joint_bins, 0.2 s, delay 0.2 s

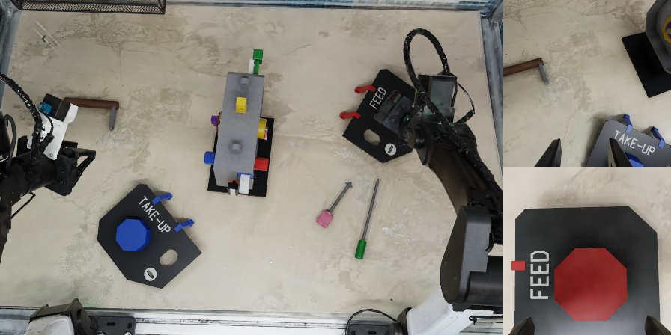R joints -2 105 67 -20 1 30, 445 -320 71, 52 -4 -85, -47 -85 -25, 85. L joints 11 67 60 -50 27 25, 301 286 212, 56 -35 -75, -41 -90 12, 33. Camera 33 -11 1002, 30 0 -95, 3 -100 1

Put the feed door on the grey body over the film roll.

128 128 128 128 128 128 234 128 128 128 128 128 128 89
